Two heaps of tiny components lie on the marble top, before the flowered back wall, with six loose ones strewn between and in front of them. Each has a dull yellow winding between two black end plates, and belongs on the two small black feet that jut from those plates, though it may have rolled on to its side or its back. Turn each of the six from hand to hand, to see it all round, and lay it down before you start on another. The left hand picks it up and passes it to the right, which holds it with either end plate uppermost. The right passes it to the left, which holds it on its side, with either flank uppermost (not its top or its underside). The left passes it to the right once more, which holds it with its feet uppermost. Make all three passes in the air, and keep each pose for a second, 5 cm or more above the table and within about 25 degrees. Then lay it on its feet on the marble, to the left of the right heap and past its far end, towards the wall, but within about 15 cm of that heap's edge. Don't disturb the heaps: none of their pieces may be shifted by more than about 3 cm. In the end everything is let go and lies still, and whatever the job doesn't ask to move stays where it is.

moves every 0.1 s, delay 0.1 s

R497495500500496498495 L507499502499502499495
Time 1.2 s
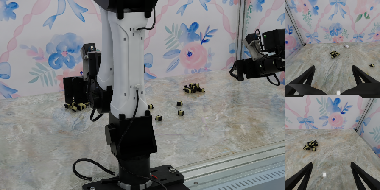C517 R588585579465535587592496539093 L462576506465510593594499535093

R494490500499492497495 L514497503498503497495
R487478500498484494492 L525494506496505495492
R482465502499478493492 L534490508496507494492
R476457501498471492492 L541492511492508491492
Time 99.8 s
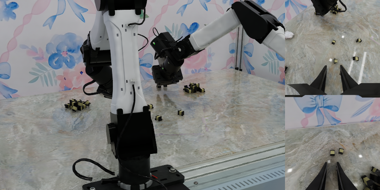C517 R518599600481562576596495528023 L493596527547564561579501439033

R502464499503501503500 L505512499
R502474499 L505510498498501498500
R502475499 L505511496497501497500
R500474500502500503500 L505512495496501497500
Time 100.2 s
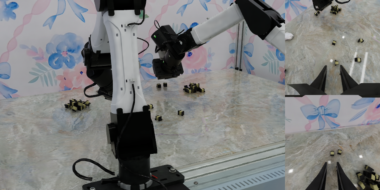C517 R519596599481562576596495527023 L493596528547563562579503438033

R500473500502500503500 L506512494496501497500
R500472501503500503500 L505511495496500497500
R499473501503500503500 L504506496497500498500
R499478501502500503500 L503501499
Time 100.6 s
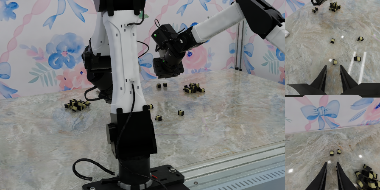C517 R519593599481561577596496527023 L494599527548564560579499438033

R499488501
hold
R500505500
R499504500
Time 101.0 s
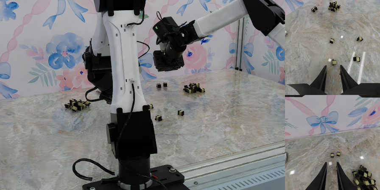C517 R519589599480560577596497527023 L494599527548564560579498438033

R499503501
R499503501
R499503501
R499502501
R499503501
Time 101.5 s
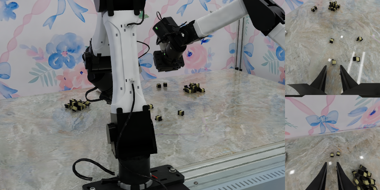C517 R519589599480560577596497527023 L495599527548564560579498438033

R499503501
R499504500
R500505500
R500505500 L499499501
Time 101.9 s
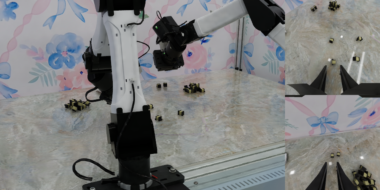C517 R519588600480560578596498527023 L495599527549564559579498438033

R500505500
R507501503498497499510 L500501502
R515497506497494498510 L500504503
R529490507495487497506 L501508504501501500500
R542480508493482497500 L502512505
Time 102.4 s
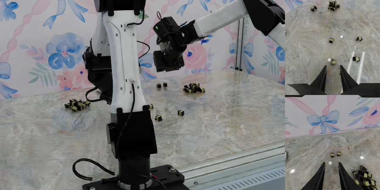C517 R521592599479563574595496531032 L495600527549564559578498438033

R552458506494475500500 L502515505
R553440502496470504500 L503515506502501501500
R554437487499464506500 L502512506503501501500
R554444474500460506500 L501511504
